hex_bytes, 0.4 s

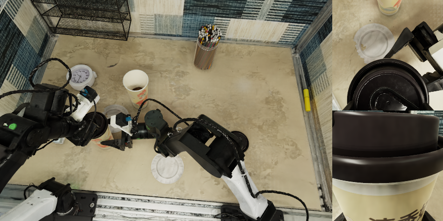R -200 733 262, -100 1 -4, -4 1 100, 72. L -227 638 254, 29 87 40, 82 -1 -57, 65. Camera 834, 1 90 43, 100 -1 0

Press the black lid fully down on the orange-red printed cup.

80080080080080080043C7FF7FD7F57F87DC80518A
